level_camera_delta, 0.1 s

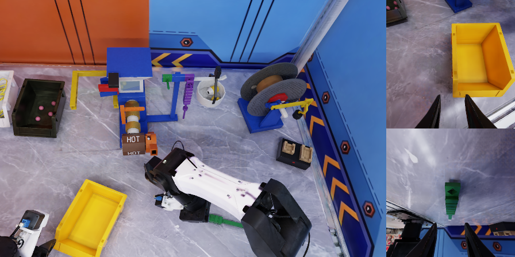R 144 786 204, 48 87 -9, 17 1 99, 42. L -242 740 113, 22 75 63, 94 0 -34, 37. Camera 847, 12 85 51, 99 -14 0

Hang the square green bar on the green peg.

R504515501501505499501 L500500500500500500499
